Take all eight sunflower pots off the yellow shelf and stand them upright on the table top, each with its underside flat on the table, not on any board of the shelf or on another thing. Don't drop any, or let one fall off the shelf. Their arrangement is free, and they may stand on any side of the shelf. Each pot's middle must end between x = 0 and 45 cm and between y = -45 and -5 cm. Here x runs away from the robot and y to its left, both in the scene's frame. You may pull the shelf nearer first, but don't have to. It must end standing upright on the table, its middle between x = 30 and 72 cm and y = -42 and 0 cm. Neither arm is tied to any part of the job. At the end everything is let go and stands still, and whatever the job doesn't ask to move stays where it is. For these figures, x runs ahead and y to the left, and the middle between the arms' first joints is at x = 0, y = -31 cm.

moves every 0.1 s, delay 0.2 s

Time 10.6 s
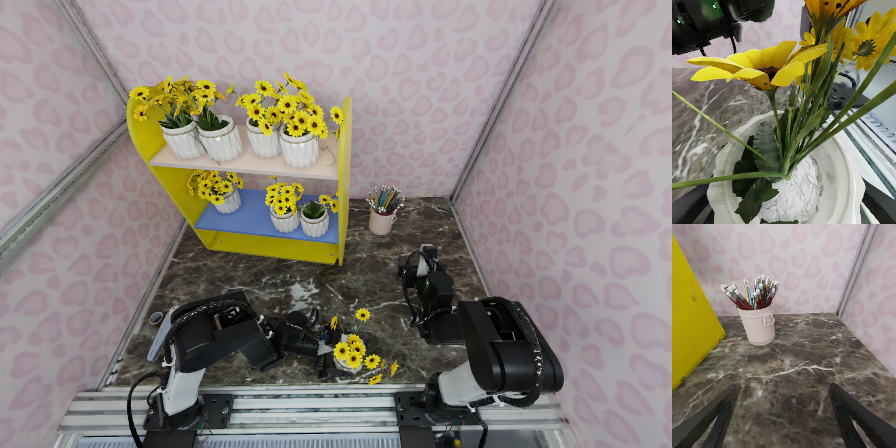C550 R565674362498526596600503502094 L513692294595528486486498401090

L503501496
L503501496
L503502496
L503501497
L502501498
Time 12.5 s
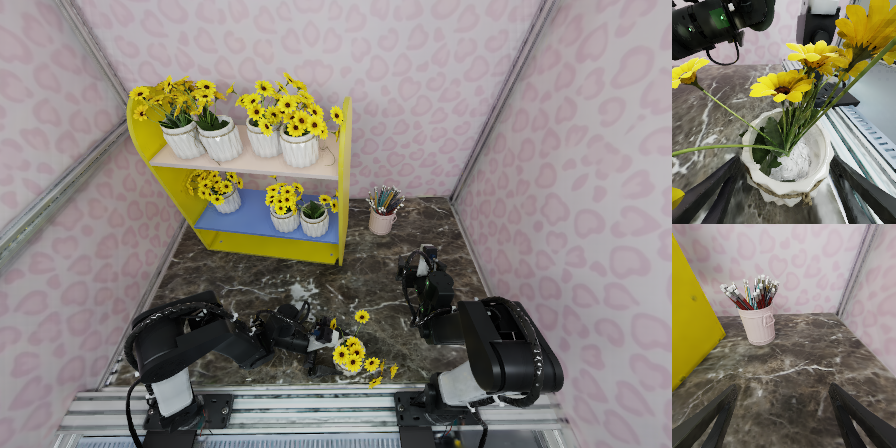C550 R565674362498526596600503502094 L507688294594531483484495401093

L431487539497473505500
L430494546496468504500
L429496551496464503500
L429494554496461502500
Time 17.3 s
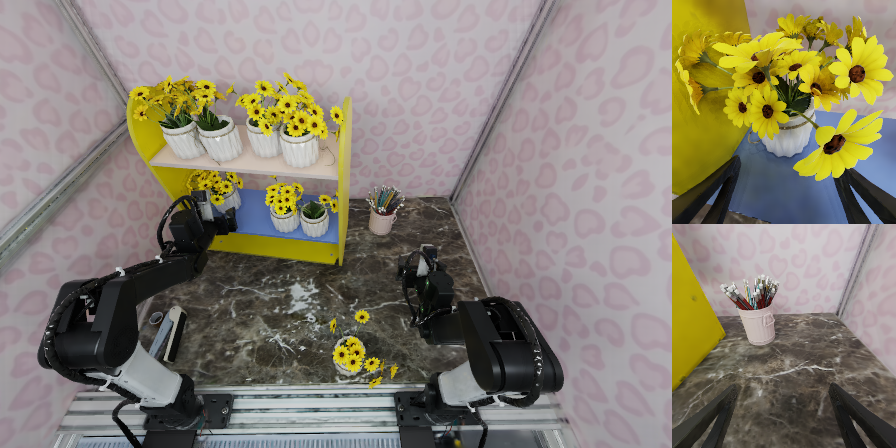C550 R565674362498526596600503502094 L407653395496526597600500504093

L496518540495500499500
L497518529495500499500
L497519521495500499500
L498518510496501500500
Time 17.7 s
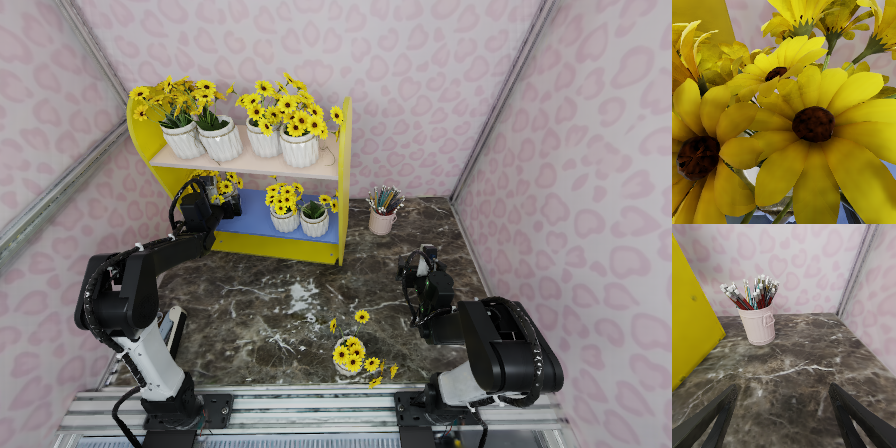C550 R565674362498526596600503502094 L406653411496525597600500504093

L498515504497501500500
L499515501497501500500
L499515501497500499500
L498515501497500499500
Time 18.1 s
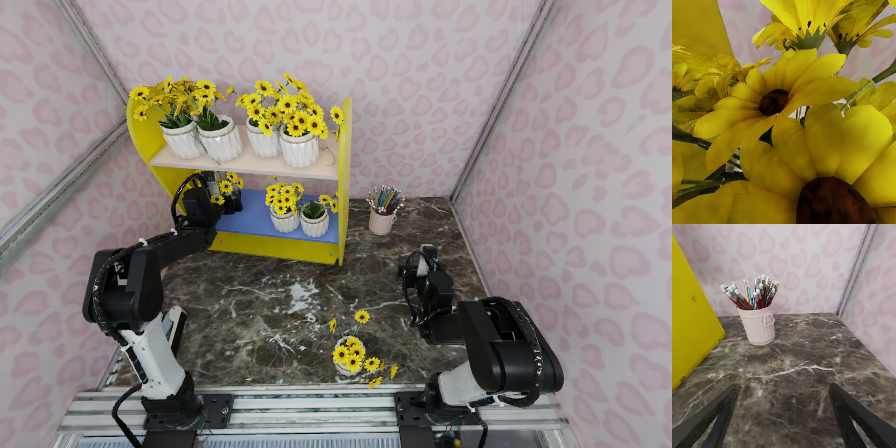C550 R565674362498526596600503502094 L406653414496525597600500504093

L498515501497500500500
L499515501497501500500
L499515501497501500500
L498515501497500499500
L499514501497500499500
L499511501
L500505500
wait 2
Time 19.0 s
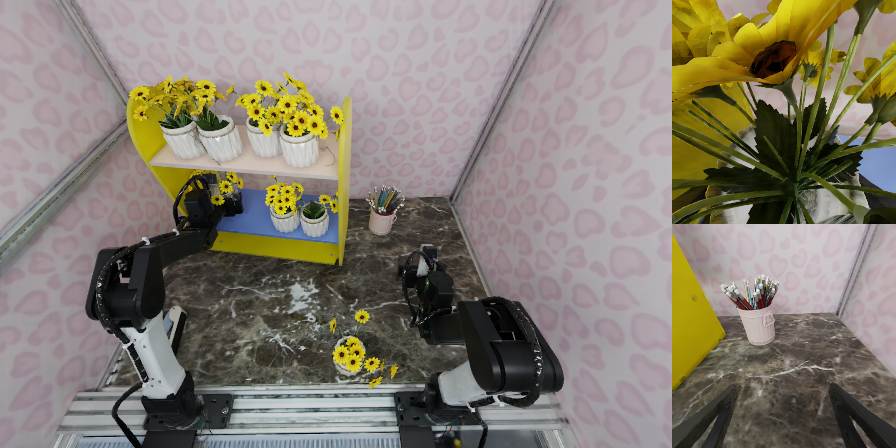C550 R565674362498526596600503502094 L406656414496528596600500504093

hold
L500500500500500500460
L500499500500500500460
L500499500500500500460
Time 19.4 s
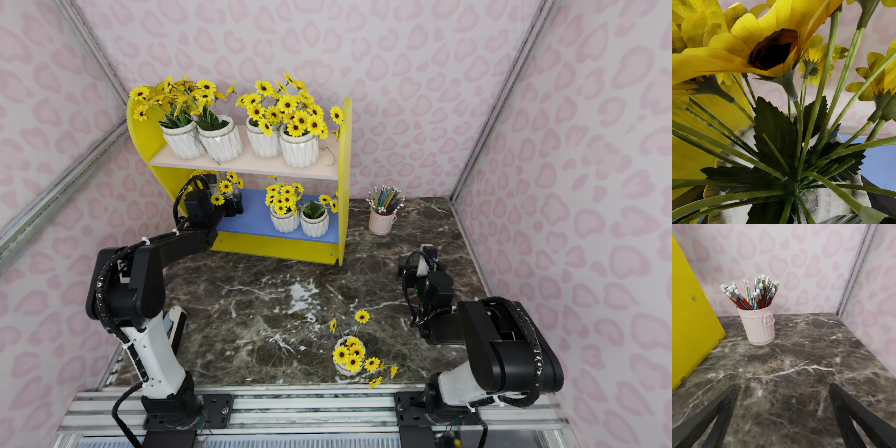C550 R565674362498526596600503502094 L406657414496528596600500504093

L500499500500500500460
L500499500500500500460
hold
hold
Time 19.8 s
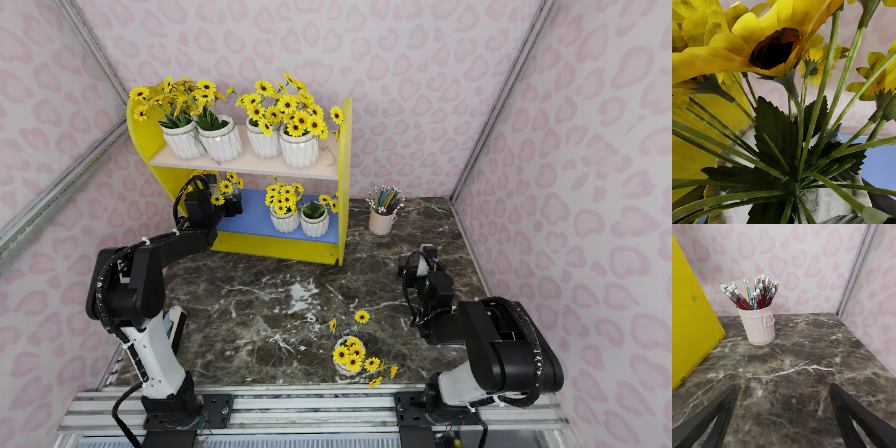C550 R565674362498526596600503502094 L406657414496528596600500504089

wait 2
L500468499505500501490
L500438498511500501490
L501429486512500501490
L502420475514500501490
L503424452515500501490
L505438433513500501490
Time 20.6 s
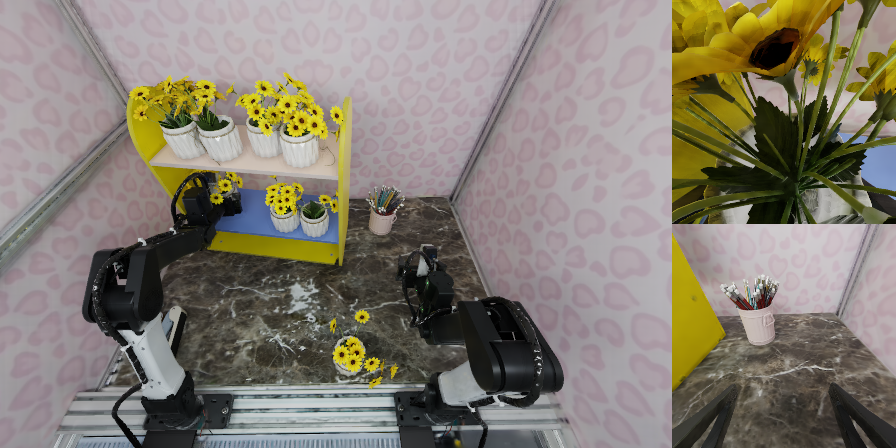C550 R565674362498526596600503502094 L406654412496531595600500504089

L506456420510500501490
L506463418509500501490
L510465423510501501490
L514465429511502501490
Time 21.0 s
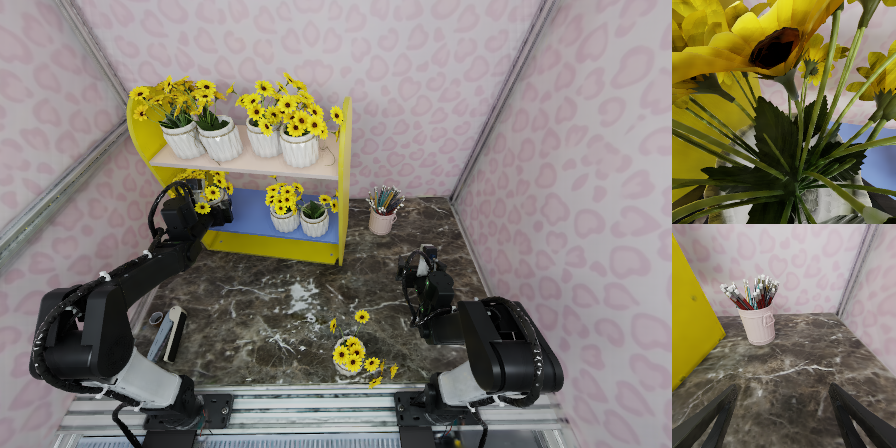C550 R565674362498526596600503502094 L407644391497528596600500504089

L532470441512508501490
L548479451512513500490
L569491466510519500490
L578499476509522499490
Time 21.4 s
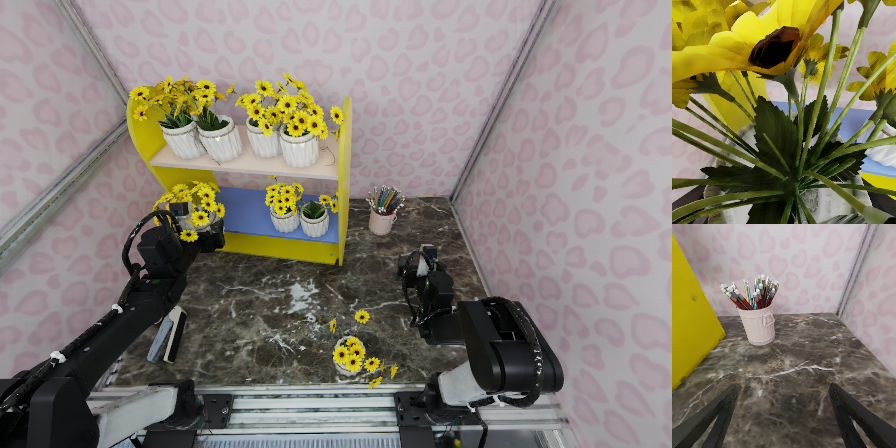C550 R565674362498526596600503502094 L411640367500525597600500500089

L582501487509523499490
L582498493512523497490
L582495498513523496490
L582495499514523495490
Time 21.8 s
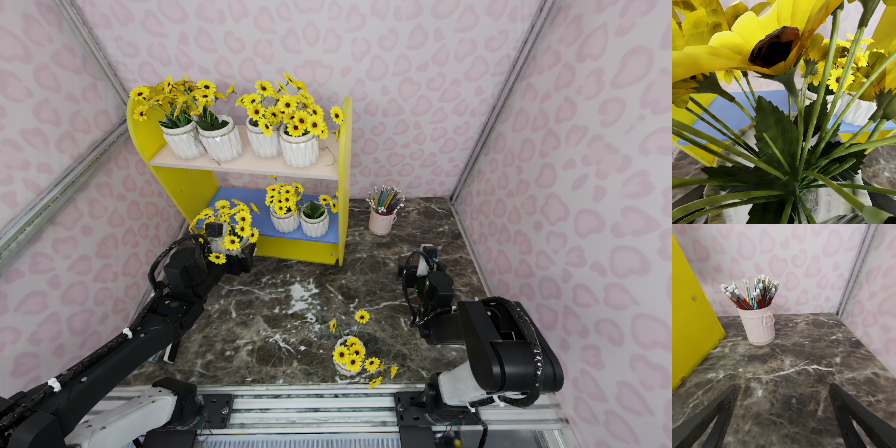C550 R565674362498526596600503502094 L437648357526528592596499473089

L584492498514524494490
L586489497515525493490
L588485497515525492490
L590478499516526491490
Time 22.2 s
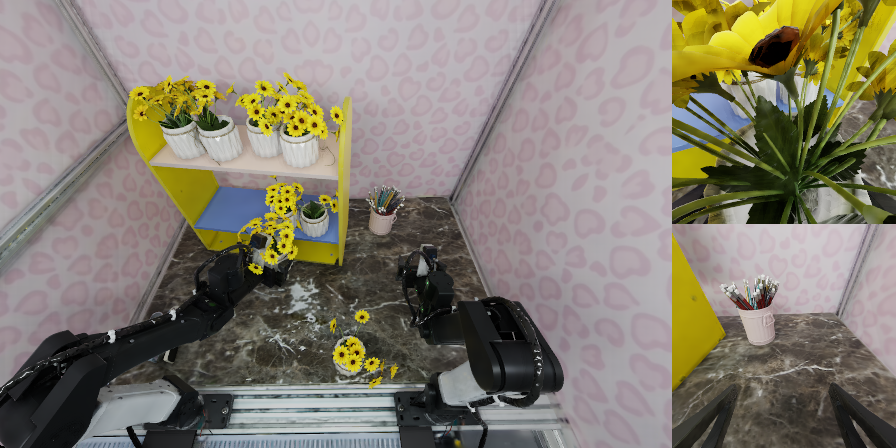C550 R565674362498526596600503502094 L463661354548533581586498449089

L590473500517526490490
L589475499517526489490
L583481499517523490490
L578487499516521490490
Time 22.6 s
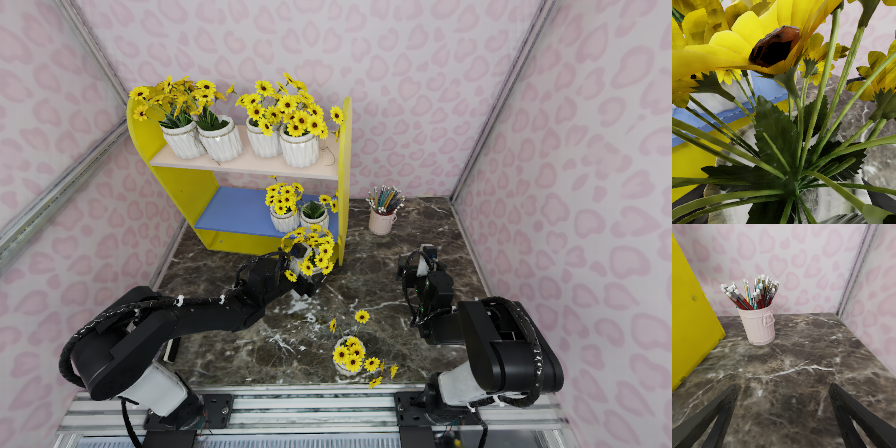C550 R565674362498526596600503502094 L489670352568533565570496429089

L558490500515516491490
L542490501514511490490
L524493502513507491490
L516497503513504491490
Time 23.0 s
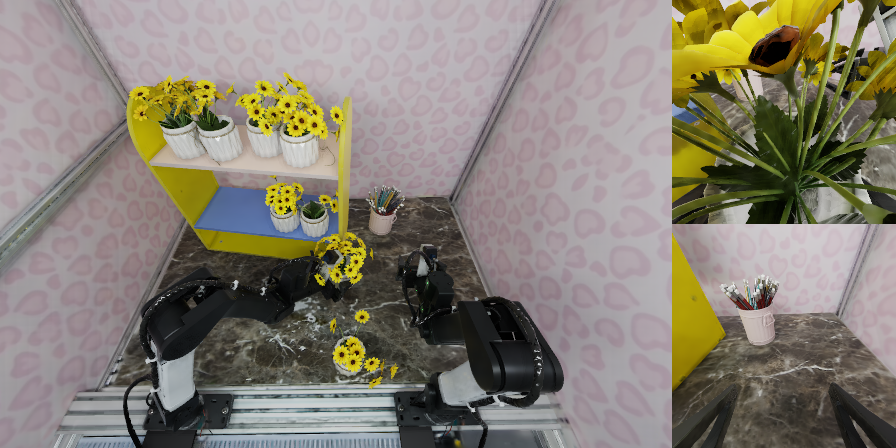C550 R565674362498526596600503502094 L509678351579531552556496417089

L512503501511503493490
L509506499509503494490
L506504497507503496490
L504504494505503498490
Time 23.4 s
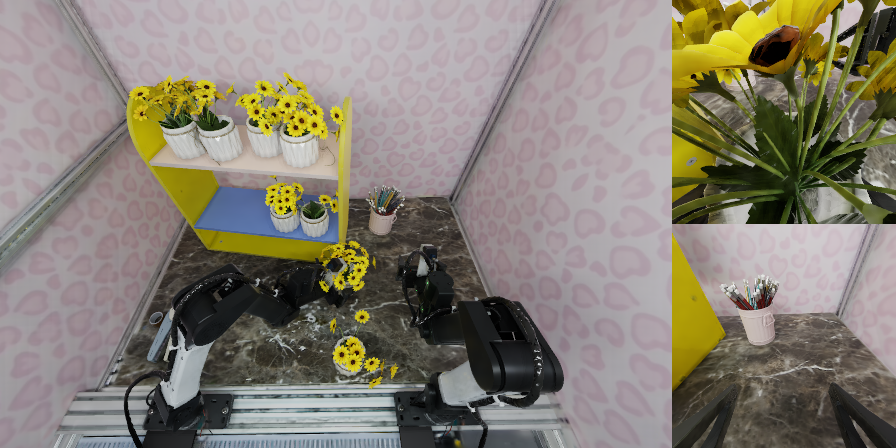C550 R565674362498526596600503502094 L512691351581532549553496415089

L503503494504502499514
L503503494503502499505
L502503494502502500505
L502501494
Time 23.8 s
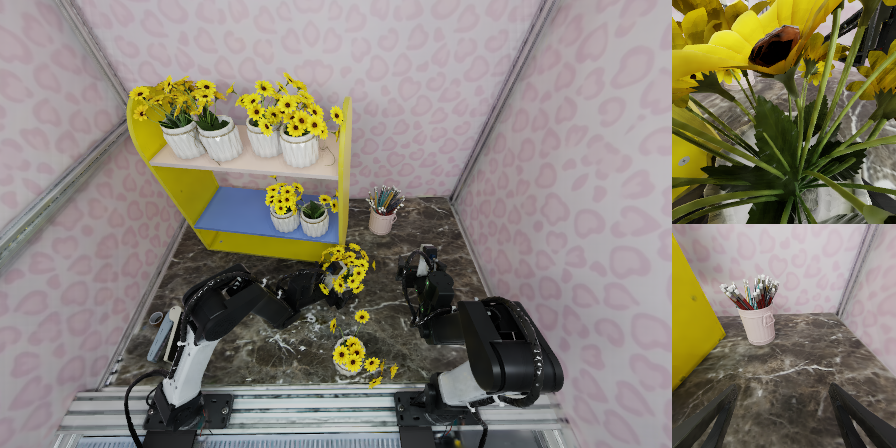C550 R565674362498526596600503502094 L512693351582529549552498415091

L502500494
L502500494
L502500495
L502501495
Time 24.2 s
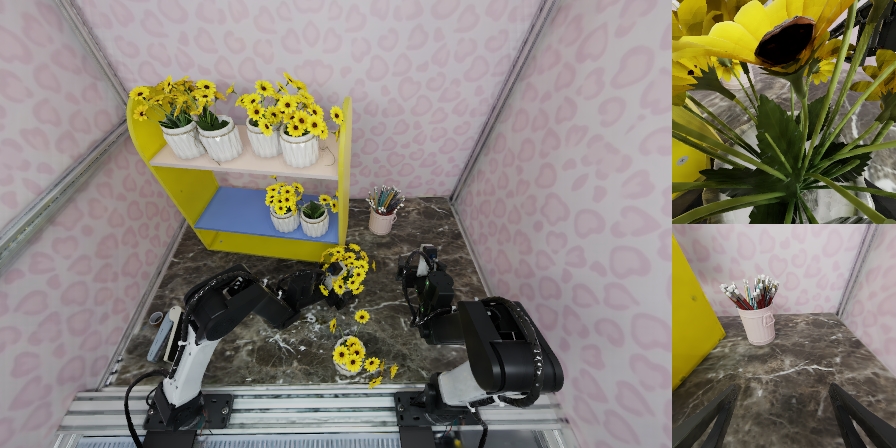C550 R565674362498526596600503502094 L512693351582529549552498415093

L501502497
L501502497
L501502498
L500502498
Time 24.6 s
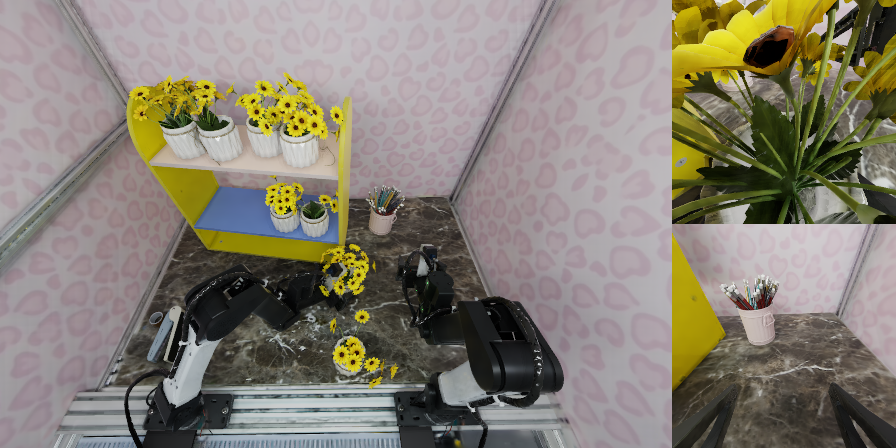C550 R565674362498526596600503502094 L513693350583528549551499414093

L500501499
hold
hold
L493498498
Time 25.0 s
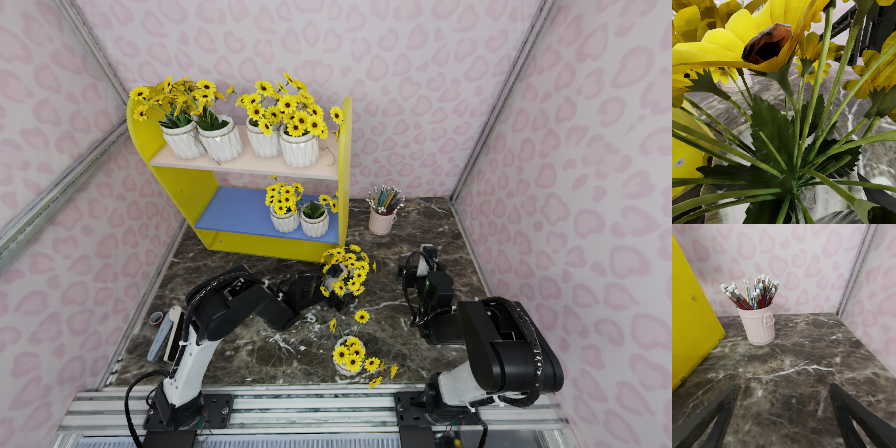C550 R565674362498526596600503502094 L513693349583528549551500414093

L486494495
L473487491499498500500
L465474490501497499500
L451455495503491498500
L439445503505485498500
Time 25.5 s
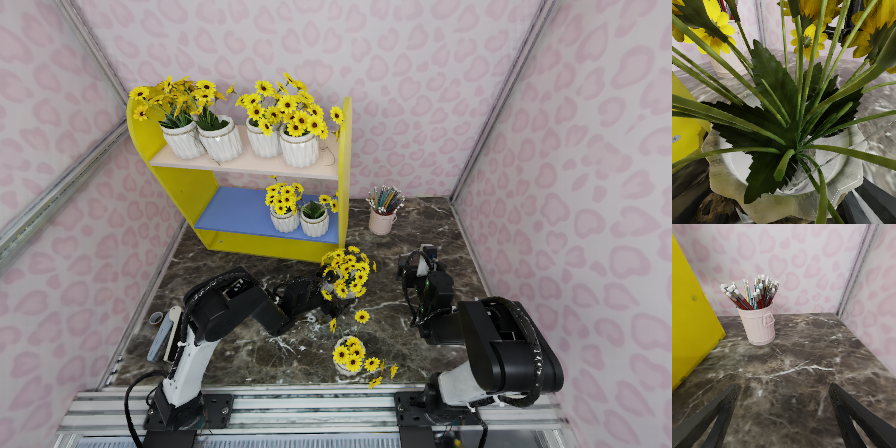C550 R565674362498526596600503502094 L507697344582534546550498413093

L429442513505478498500
L424446521503472499500
L421451527501467500500
L418456528499465501500
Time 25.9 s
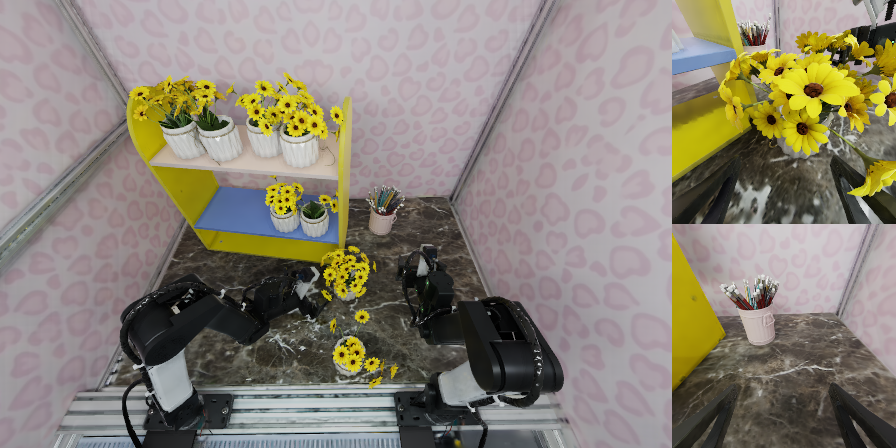C550 R565674362498526596600503502094 L489682342576531557560499420093

L418457529498465500500
L417459529497465500500
L432468531496470500500
L447471534497475499500
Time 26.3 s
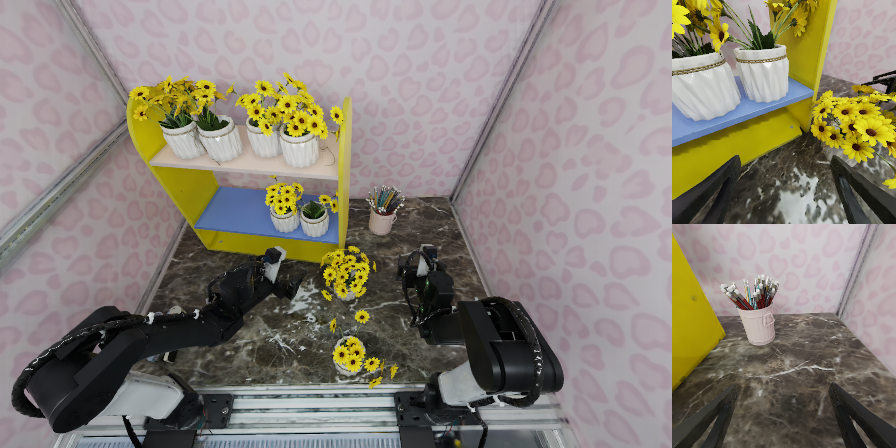C550 R565674362498526596600503502094 L467664351556526579581502442093

L469481533497483499500
L482489528498488499500
L490496519498492499500
L491497512498494499500
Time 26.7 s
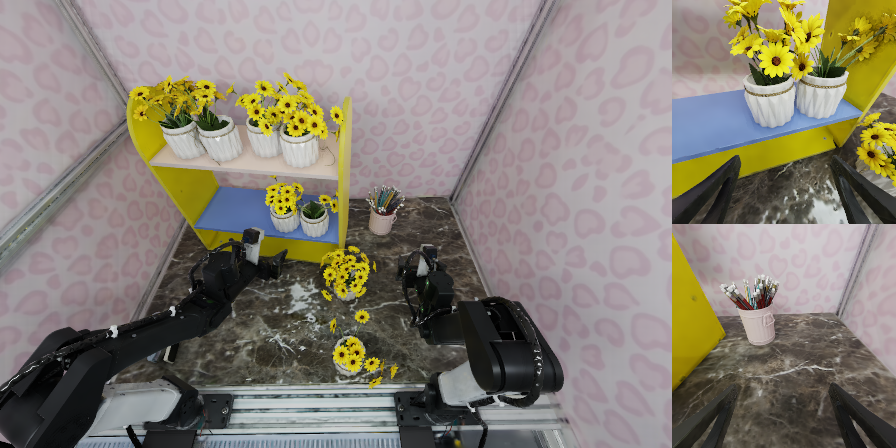C550 R565674362498526596600503502094 L455656360540526588591501458093

L490492508500494498500
L490487508502494498500
L490486508502494498500
L490486508502494498500
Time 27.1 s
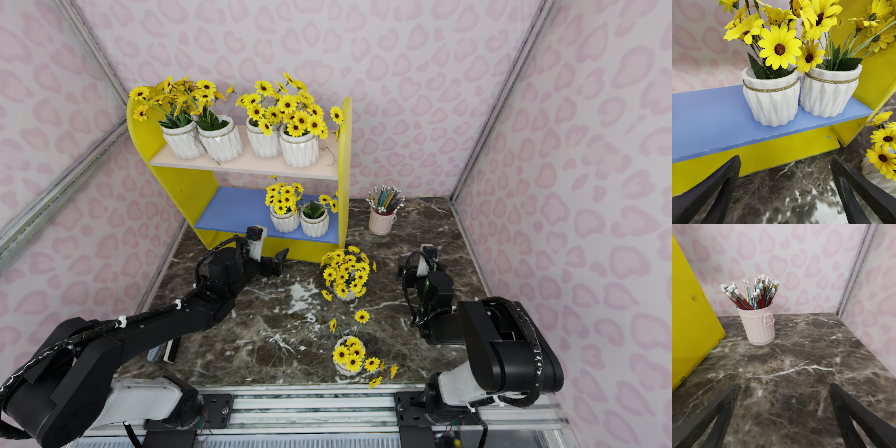C550 R565674362498526596600503502094 L455659362538530588592501460093

L491488506502495498500
L494492503501497499500
L496495501
L499495500
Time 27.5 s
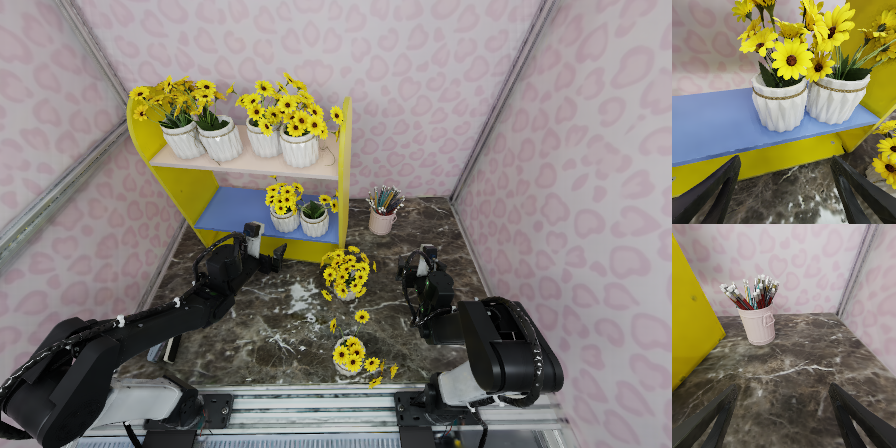C550 R565674362498527596600503502094 L453657364535529589593500464093

L500494500
L500495499
L501497499
hold
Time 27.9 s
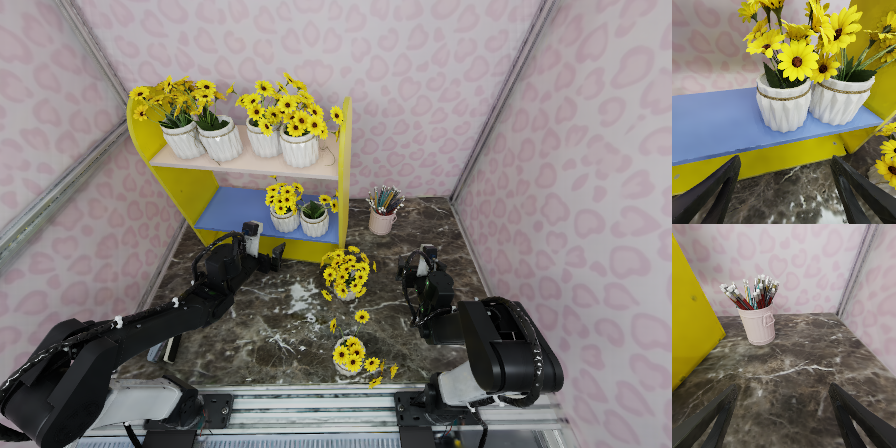C550 R565674362498527596600503502094 L452656365534529590594500465093

hold
hold
L503502507
L505503514
L509506531
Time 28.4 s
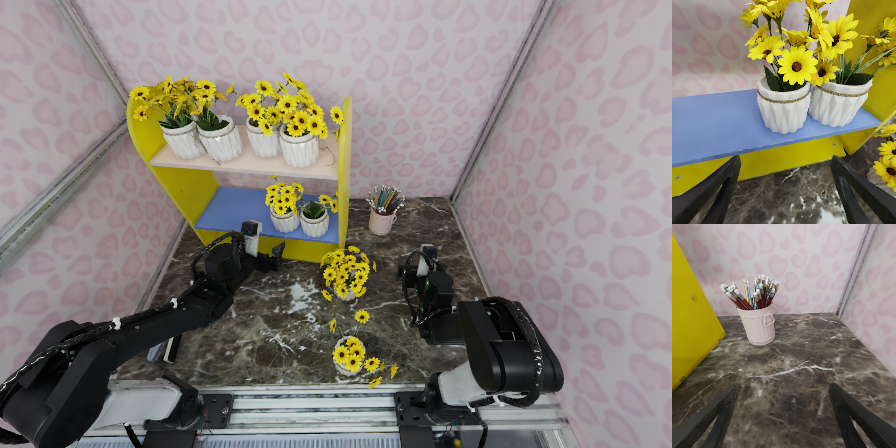C550 R565674362498527596600503502094 L452655365534528590594500465093

L511512545498501501500
L514513551
L516509551
L517507543
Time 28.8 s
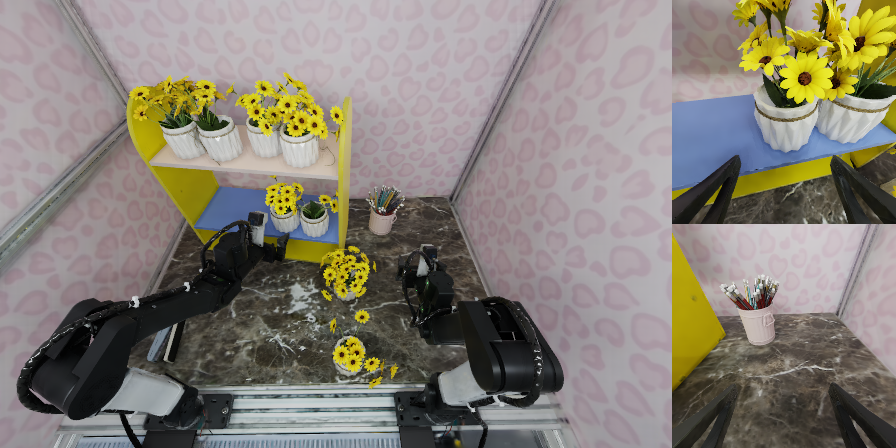C550 R565674362498527596600503502094 L454655373533528590594500466093

L515508537
L511511526497502501500
L508514518497502501500
L505513508497501501500
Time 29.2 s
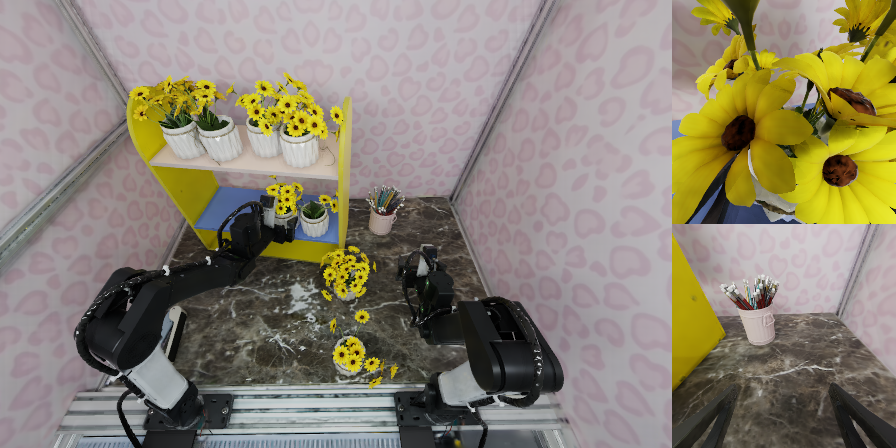C550 R565674362498527596600503502094 L460654390533526591594500466093

L502511502
L502511500497502501500
L502511500
L502509500
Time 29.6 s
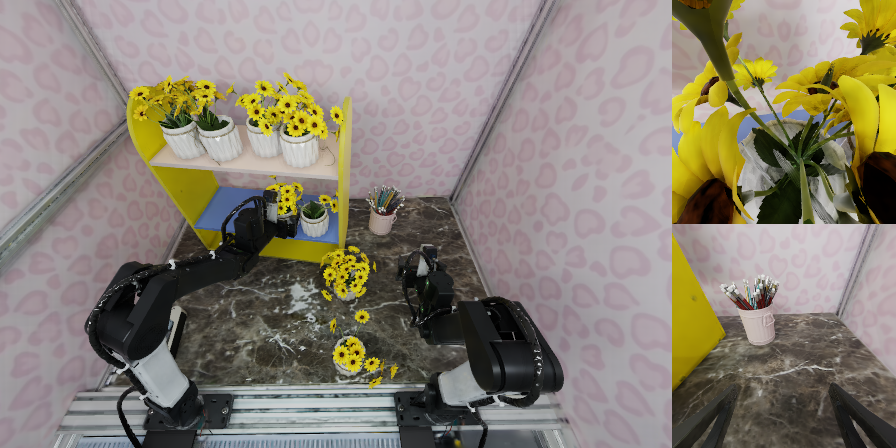C550 R565674362498527596600503502094 L461654392533526591594500466093

L502509501
L502509501
L502509501
L502508500
L502508501
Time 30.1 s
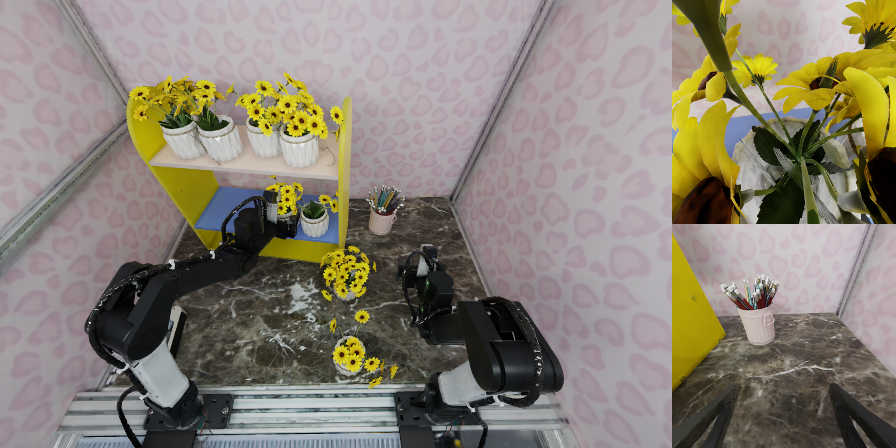C550 R565674362498527596600503502094 L461654392533527591594499466093

L501507501
L501505500
L500502500
hold
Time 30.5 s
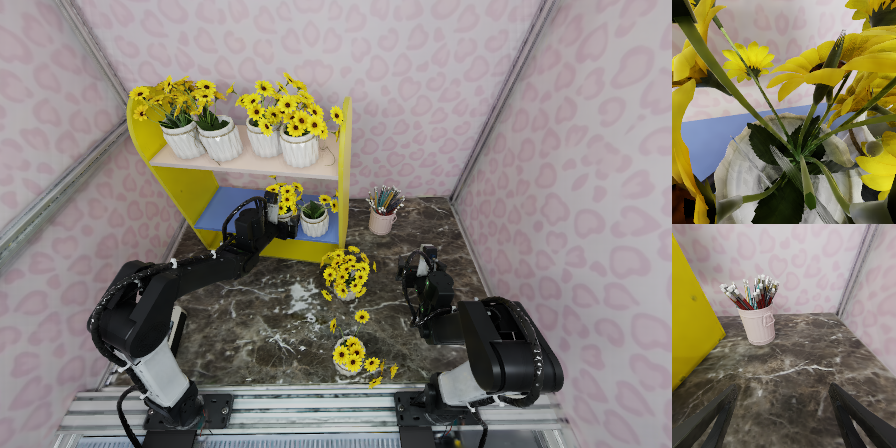C550 R565674362498527596600503502094 L461656392534528590594499465093

hold
L500500500501499500460
L500500500501499500460
L500500500501499500460
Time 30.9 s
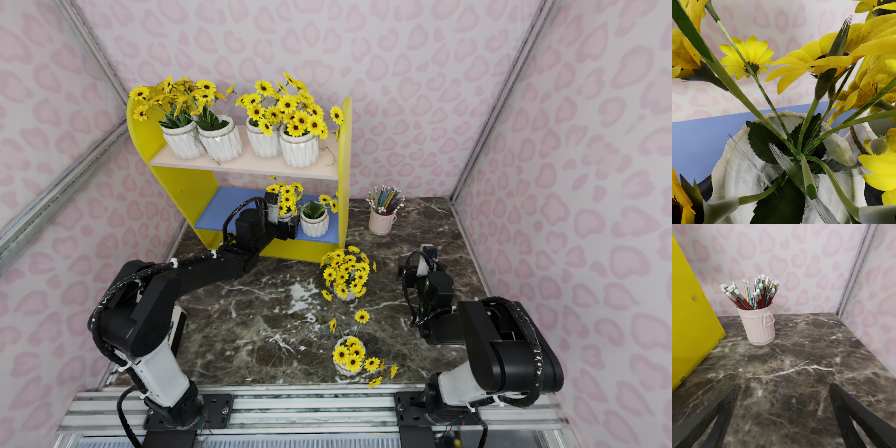C550 R565674362498527596600503502094 L461656392534529590594499465090

L500500500501500500460
L500500500501500500460
hold
hold
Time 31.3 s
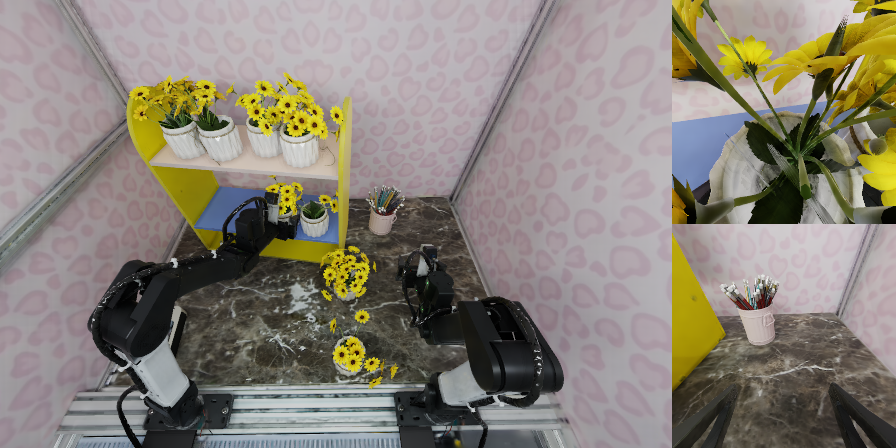C550 R565674362498527596600503502094 L461656392534528590594499465087

hold
hold
L500471499505500499490
L499443498510500497490
L495435486510499497490
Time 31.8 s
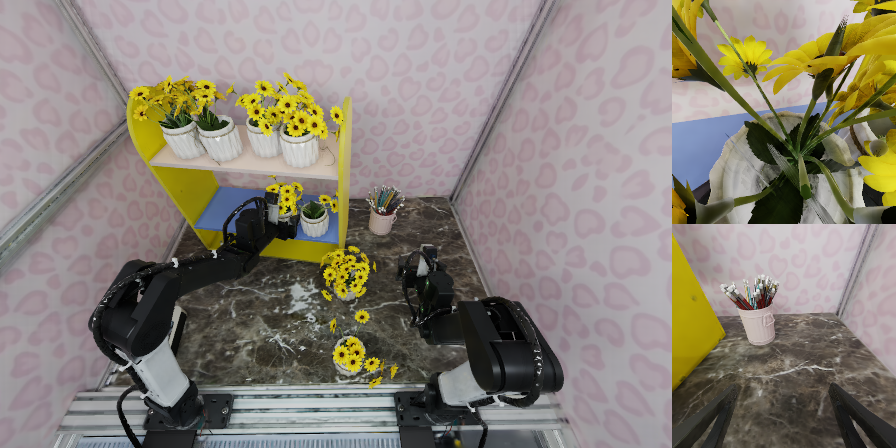C550 R565674362498527596600503502094 L461656393534528590593499465087

L491428474511499496490
L484433451511500496490
L478450432509500497490
L481470418506504497490
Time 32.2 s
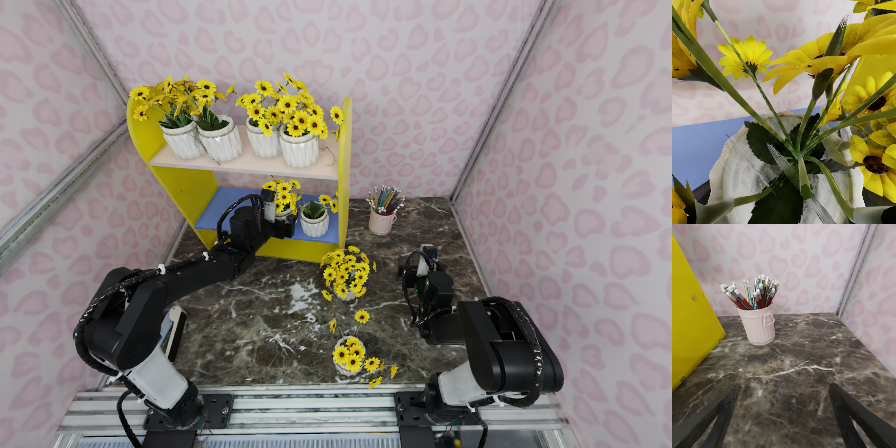C550 R565674362498527596600503502094 L459649388534526590594499465087

L487479415505507498490
L507484418506515497490
L524486421508522496490
L548497432508531496490
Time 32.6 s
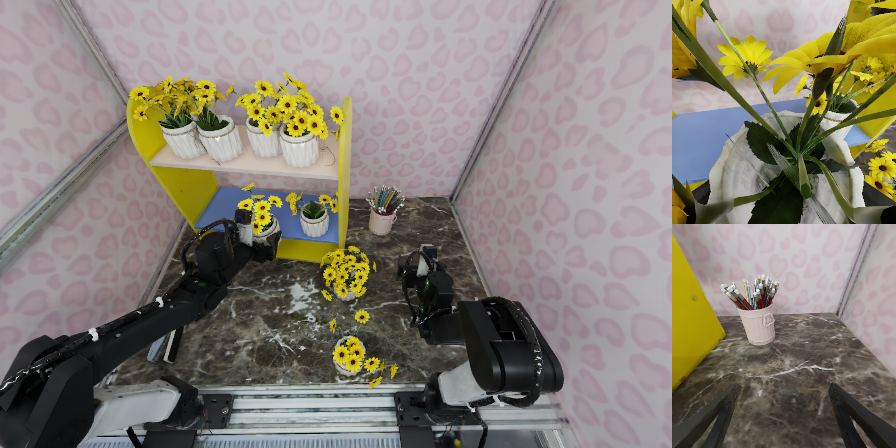C550 R565674362498527596600503502094 L451644363536524590593500463087

L563508440507537497490
L575515452507541498490
L580515459508542497490
L581513463510542495490
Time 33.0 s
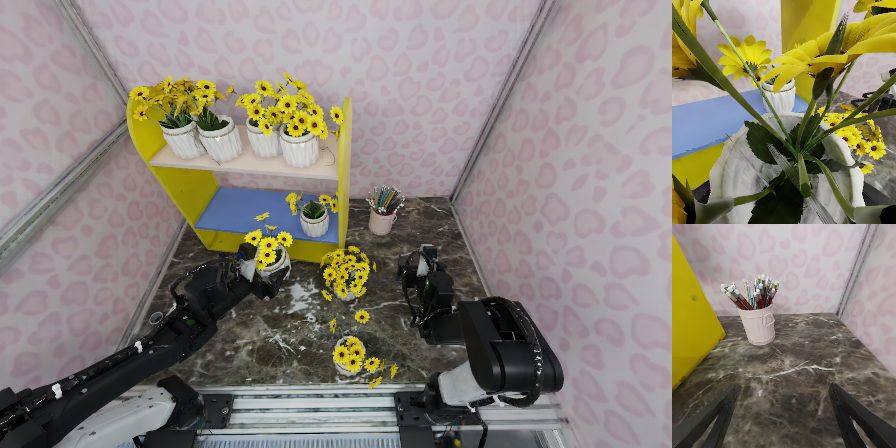C550 R565674362498527596600503502094 L464651341561524576578499437087

L580510464511542493490
L575507468512539492490
L572503473513536491490
L558495484515527488490
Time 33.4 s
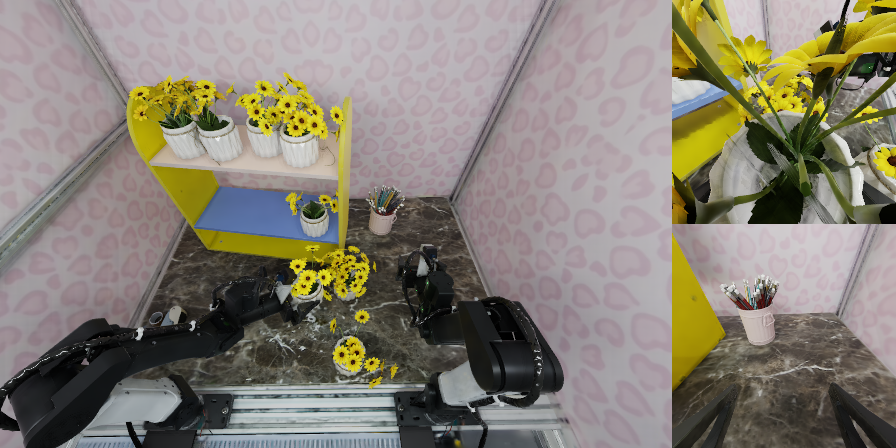C550 R565674362498527596600503502094 L484668331582531548551497414087

L544491491515520487490
L526496495512512488490
L516502498510508490490
L510506498507505492490
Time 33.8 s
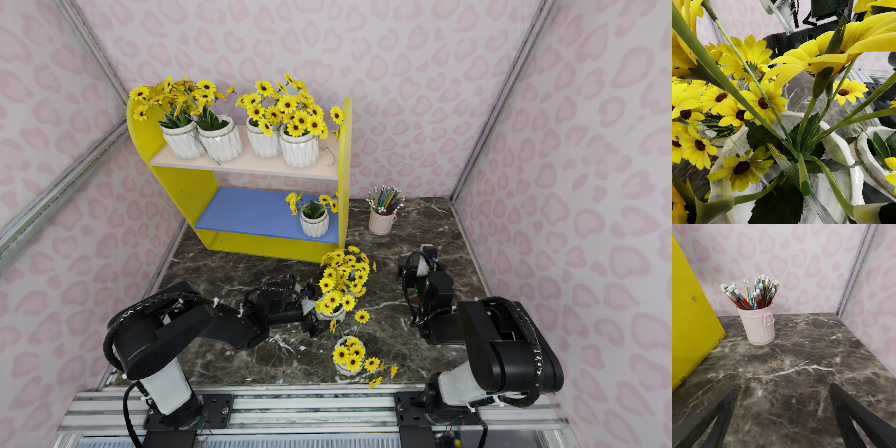C550 R565674362498527596600503502094 L501683323593531522524498403087

L507508497505505494490
L505503495503504496490
L503501494501504497490
L502500494500503499514
